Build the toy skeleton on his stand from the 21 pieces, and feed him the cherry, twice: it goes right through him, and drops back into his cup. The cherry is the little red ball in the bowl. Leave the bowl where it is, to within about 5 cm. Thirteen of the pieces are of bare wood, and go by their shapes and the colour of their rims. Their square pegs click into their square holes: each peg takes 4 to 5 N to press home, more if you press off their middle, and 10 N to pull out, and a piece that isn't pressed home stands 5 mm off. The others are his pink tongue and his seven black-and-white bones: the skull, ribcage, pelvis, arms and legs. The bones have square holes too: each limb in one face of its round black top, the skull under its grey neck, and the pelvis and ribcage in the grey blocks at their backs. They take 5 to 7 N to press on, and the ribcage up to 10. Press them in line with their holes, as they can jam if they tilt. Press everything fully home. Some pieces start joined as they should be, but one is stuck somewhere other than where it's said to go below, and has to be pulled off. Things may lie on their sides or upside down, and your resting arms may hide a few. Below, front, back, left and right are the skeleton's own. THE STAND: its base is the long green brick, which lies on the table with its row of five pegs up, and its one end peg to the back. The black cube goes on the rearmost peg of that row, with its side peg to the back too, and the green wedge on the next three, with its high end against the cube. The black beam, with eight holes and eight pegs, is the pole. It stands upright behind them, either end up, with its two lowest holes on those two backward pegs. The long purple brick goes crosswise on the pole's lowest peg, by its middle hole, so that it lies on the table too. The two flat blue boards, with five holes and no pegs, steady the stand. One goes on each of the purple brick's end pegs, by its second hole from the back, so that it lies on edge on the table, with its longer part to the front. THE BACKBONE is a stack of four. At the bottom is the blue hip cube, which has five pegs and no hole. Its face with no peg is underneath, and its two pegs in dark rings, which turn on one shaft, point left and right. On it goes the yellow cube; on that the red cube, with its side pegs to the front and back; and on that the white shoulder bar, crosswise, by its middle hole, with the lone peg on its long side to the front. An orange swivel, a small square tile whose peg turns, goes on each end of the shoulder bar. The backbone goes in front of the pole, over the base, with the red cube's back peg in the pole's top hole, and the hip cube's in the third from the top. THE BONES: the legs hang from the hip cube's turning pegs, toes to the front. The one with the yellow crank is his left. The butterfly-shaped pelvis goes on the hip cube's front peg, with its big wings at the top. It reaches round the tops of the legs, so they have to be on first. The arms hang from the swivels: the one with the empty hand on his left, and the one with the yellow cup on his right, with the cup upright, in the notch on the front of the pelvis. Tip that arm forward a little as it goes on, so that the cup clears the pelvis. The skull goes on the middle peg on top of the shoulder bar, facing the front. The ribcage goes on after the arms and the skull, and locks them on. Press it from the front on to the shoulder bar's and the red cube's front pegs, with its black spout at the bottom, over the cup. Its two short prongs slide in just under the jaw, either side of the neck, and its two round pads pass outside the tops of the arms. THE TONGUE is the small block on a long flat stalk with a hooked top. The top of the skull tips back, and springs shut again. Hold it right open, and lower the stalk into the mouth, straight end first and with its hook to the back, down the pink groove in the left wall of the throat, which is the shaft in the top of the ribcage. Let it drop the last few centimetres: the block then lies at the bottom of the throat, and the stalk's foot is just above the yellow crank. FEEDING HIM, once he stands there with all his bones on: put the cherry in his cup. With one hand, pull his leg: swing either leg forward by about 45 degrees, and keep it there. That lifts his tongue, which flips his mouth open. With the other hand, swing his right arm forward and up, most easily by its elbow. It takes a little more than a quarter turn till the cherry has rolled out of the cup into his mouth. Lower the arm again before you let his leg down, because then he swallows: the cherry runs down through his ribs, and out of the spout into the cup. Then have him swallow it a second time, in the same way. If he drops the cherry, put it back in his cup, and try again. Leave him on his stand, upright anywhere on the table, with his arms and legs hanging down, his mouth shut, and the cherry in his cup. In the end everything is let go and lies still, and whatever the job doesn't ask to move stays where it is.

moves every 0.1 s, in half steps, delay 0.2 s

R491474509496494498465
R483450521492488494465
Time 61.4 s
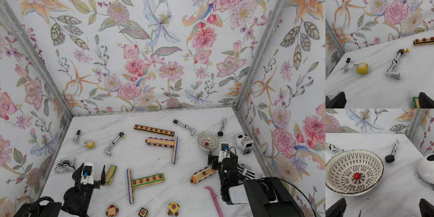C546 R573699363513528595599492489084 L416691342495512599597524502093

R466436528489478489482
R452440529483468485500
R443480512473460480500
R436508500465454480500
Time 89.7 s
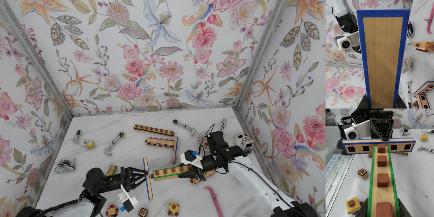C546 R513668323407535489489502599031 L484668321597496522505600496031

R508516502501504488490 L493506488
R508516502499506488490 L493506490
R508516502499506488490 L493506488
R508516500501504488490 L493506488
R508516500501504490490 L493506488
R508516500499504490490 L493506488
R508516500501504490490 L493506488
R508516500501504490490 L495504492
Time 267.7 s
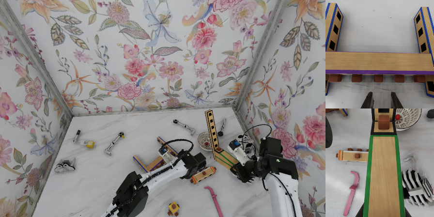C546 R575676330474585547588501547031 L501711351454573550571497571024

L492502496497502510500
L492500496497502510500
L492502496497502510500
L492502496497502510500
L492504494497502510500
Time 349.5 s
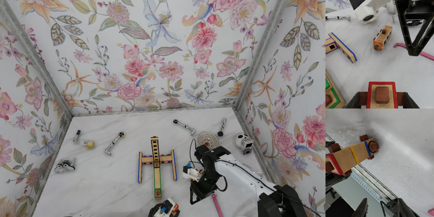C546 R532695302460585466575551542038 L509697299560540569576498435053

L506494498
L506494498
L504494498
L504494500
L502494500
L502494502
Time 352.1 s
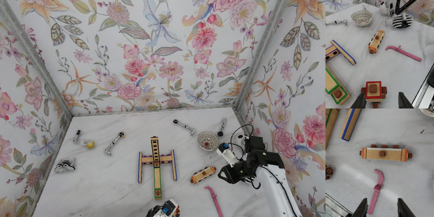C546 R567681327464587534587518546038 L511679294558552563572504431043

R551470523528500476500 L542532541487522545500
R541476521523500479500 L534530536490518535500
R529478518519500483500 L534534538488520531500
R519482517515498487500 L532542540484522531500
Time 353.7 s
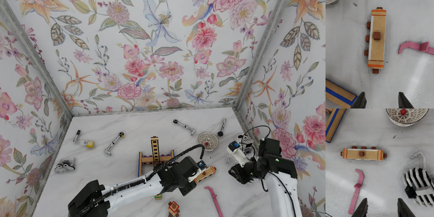C546 R574678328472586543588505547038 L529699325543586527549503413043

R509488513508502493500 L507530516496508504500
R507488510508502495500 L507524512498506504500
R507490510508502495500 L505524512498506502500
R507490510508502495500 L507526512
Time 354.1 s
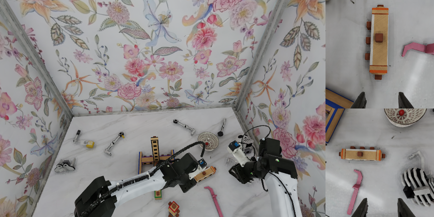C546 R575678329472586544588505547038 L530702327543587525548502412043

R507490510508500495500 L507528514
R507488510508500495500 L509526515
R505490510508500495500 L509520513
R505490510508500495500 L509512513
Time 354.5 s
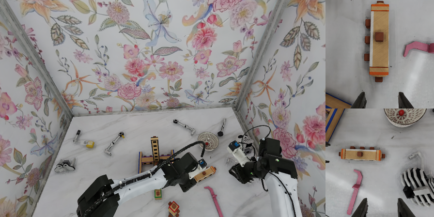C546 R575678329472586544588505547038 L530704328542588523547501412043

R507490510508500495500 L509508513
R507490510508502495500 L509508513
R505490510508502495500 L509508513
R505490510508502495500 L509508513
R505490510508500495500 L509508513
R507490510506502494500 L507508510
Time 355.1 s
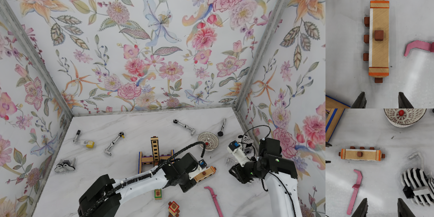C546 R575678329473586544588504547038 L531705328542588523547501412043

R507490510506502494500 L504504506
R507490510506502494500 L504500504
R507492508506502494500 L504498502
R507492508506502494500
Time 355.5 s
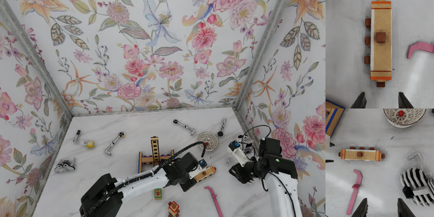C546 R575678329473585544588504547038 L531706329542588523546501411043

R505492508506502494500
R505492508506502494500
R507492508506502494500
R507492508506502494500
R507492508506502494500
R505492508506502494500
R505492508506502494500 L504508502
R507492508506502494500 L508516504
R507492508506502496500 L510520507
R507492508506502496500 L506514504
R505492508506500496500 L506510504
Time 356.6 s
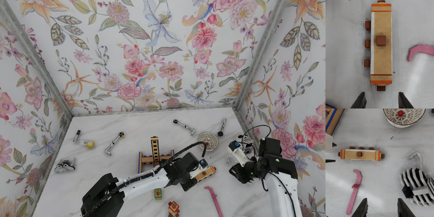C546 R575678329473586544588504547038 L532708330542588523546501411043

R505492508506500496500 L508506504
R505492508506500496500 L510510505
R505492508506500496500 L510514505
R505492508506500496500 L506514502
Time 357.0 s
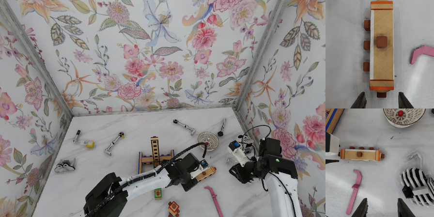C546 R575678329473586544588504547038 L533710330543587523546501411043

R503492508506500496500 L504506502
R503492508506500496500
R504494506
R502494504
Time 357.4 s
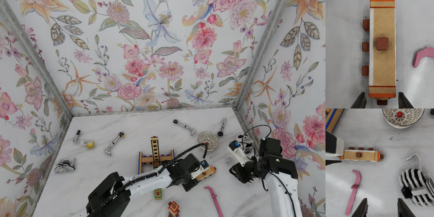C546 R575677329473585545588503547038 L534712331542588523546501411043

R502496504
R502496504
R502496502
R502496502
R502496502
R502496502
R502496502
R502496502
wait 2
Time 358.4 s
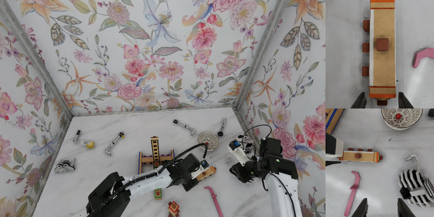C546 R575677330474585546588502547038 L534712331542588523546501411043

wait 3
L504506500
L508512502
L510516505
L510522505
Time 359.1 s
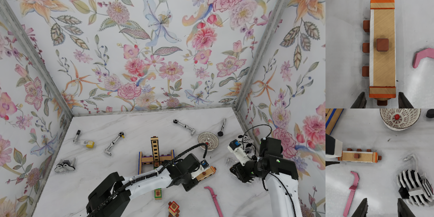C546 R576677330475585547588501547038 L534711331543587523546501411043

L506520500
L506520500
L508518502
L508516502
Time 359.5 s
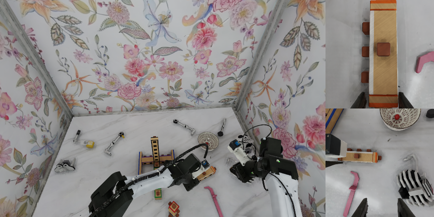C546 R576677330475585547588501547038 L535714332543587523546501411043

L506514500
L502510498
L502508496
L502508498
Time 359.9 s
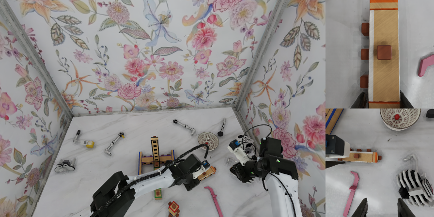C546 R576677330475585547588501547038 L536715332543587523546501411043

L502508498
L500508496
L500508496
L500508496
L500508496
L500508496
L500508496
L500508496
L500508496
L500508496
L500508498
L498506498
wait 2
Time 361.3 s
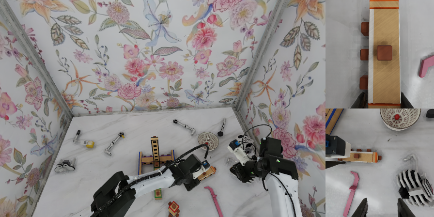C546 R576677330475585547588501547038 L536716332543587523546501411043

hold
L498500500500500500460
L498502500500500500460
L498502500500500502469
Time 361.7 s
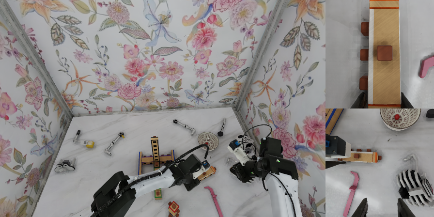C546 R576677330475585547588501547038 L536715332543587523546501411032

L498502498500500502470
L498500498500500502470
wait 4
L498472500
L498442500
L498438502506514494490
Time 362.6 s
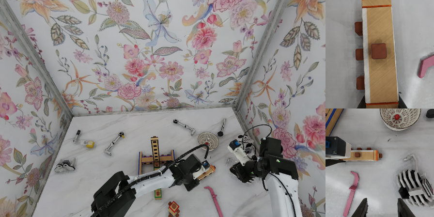C546 R576677330475585547588501547038 L536715332543588523546501411031

L496442500513526489490
L492452496521538487490
L492448498527546484490
L498440506533548480490
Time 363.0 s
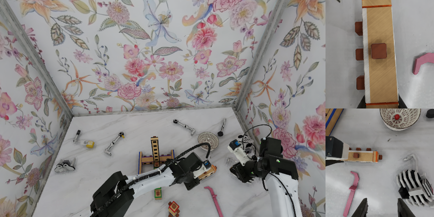C546 R576677330475585547588501547038 L535713331544587520535504407031

L502434506536550476490
L504428506538550474490
L502426504540550474490
L500424502542550473490
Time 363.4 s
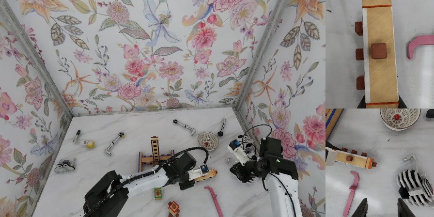C546 R576677330475585547588501547038 L533711331552583520517512402031

L498424500542548473490
R474484494498498508540 L500424500540544472490
R449466489493494518540 L502424500538538474490
R427452483490492525525 L502426500536536474490
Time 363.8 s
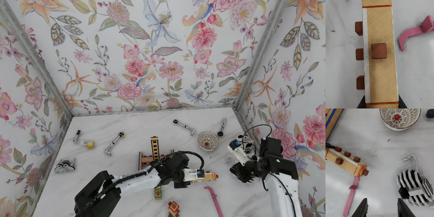C546 R576676330474585547588501547057 L531707331561577519497526404031

R439462484491494523506 L502436498527526478490
R435470474484496527500 L500436498525526478490
R430470466480496529500 L496436498528526476490
R416460463478492533500 L492432498530528476490
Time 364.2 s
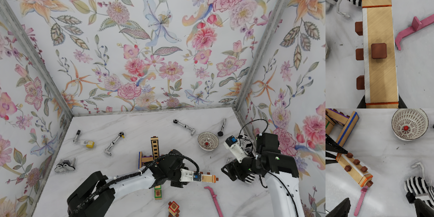C546 R567669329466583545586507550082 L530703332568571519486538408031

R436470470480494527500 L496436498523522477490
R436474464478496527500 L498430498526522476490
R431474458474496528500 L494430494528524474490
R419464451472492530500 L489430491530526474490
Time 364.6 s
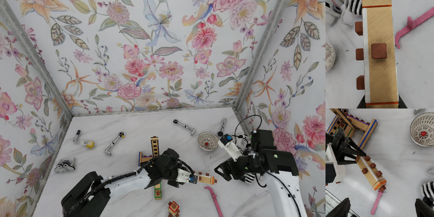C546 R558663326456581539583519553082 L528700332573566519480547414031

R438472462476496525500 L492434494525520478490
R436478460474496524500 L492426496530524474490
R435486456472496524500 L489424491532526470490
R436486460475496520500 L487430491530524472490
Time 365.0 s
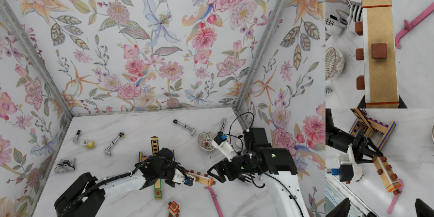C546 R548658321447579531578531555082 L527696332578560518476556421031

R448494471479498517500 L483422491536526468490
R459502481483500513500 L485418489540528466490
R471506488487502511500 L487424487534524470490
R480506493491502509500 L489424489534522470490
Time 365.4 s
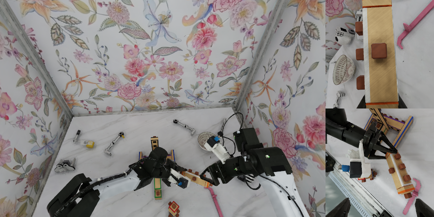C546 R540657316441577522574540554082 L523692332585551517474567431031

R486508495492502507500 L489428487532522472490
R488510493492500505500 L485432485530520474490
R491510491492498505500 L487436487528518476490
R491510491494498506500 L491440487523514479490
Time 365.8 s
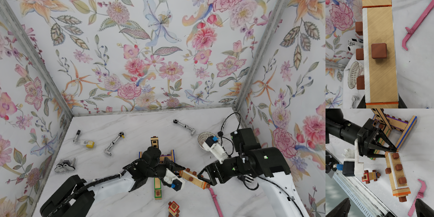C546 R539657316440577523574542553082 L521687332590541516475577441031

R490510493494498506500 L491444485521514479490
R490510493494498504500 L489446485521514481490
R490510493494498504500 L485448485523514481490
R491510491494498504500 L487450487521512483490
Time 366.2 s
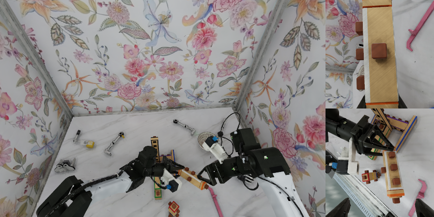C546 R539657316440577523574542553082 L521684332592535514476582448031

R492510494494498504500 L489454487515510485490
R492510494494498504500 L493458488511508487490
R492510494494498504500 L493464488509506489490
R492510494494498504500 L493466488509506489490
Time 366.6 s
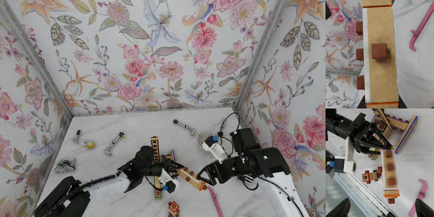C546 R538657316440577523574542553082 L520682332594532513478585453031

R492510494494498504500 L493468488509506491490
R492510494494498504500 L493466488507504490490
R492510494494498504500 L493468488507504490490
R494506496 L493468488507504490490
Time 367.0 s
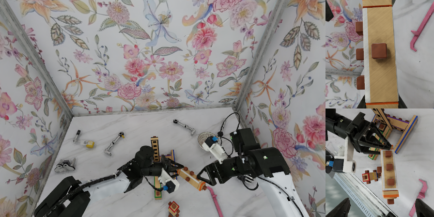C546 R538657316440577522574543552082 L520681332594531513478586454031

R496502498 L493468490507504490490
L493468490507504490490
L493468490507504490490
L493468490507504490490
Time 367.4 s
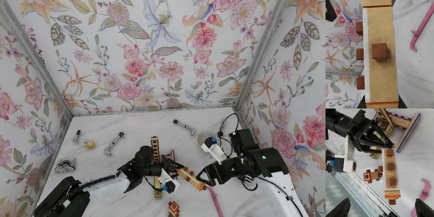C546 R538658315439576521573544552082 L520681332594531513478586454031

L493468490505504490490
L493468490505504490490
L495472492504504492490
L495478492504504492490
L495482492502504494490
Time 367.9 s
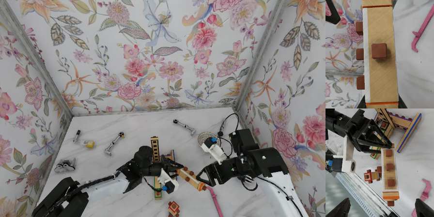C546 R537658315438576520573545552082 L520680331595530513479587455031

L494482494502502494490
L494482494502502494490
L494482494502502494490
L494482494502502494490
L494482494502502494490
L494482494502502494490
L496484496
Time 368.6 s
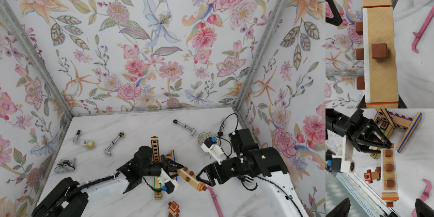C546 R537658315438576520573545552082 L519679331595529513479587456031

L498486496
L498488496
L498488496
L496488496
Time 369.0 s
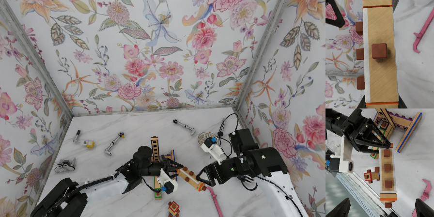C546 R537658315438576520573545552082 L519678331595528513480588457031

L498488496
L498490498
L498492498
L498494498
L498494498
L498494498
L498494498
L498494498
L496494498
L498496500
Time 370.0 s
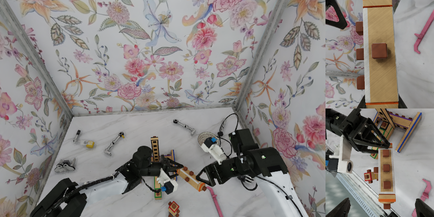C546 R537658315438576520573545552082 L519678331595527513480588457031

hold
hold
hold
hold
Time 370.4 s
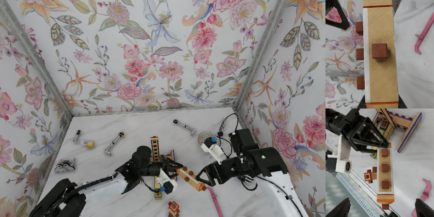C546 R537658315438576520572545552082 L519677330596527513481588457031

R490518501
R478534503502500500500
R469542508
R469536518510502501500
R470530530514506501500
R474528532514508499500
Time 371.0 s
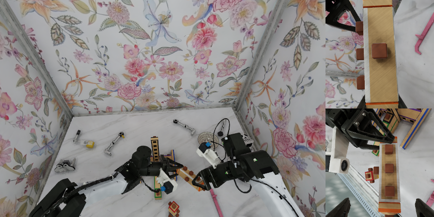C546 R532665313437576514570548552082 L519677330596527513481588457031

R482518533514508499500
R486510531514508499500
R488508529512508499500
R488512525510506499500
